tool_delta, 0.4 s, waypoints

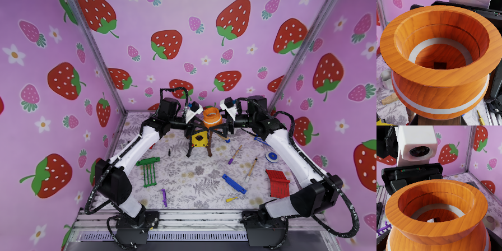R 111 513 452, -93 27 24, 26 7 96, 94. L 67 542 446, 96 28 7, 11 -14 -98, 32. Camera 882, -1 77 64, 100 1 0

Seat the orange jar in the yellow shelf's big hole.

R502500427499501499501 L500501499500500500468
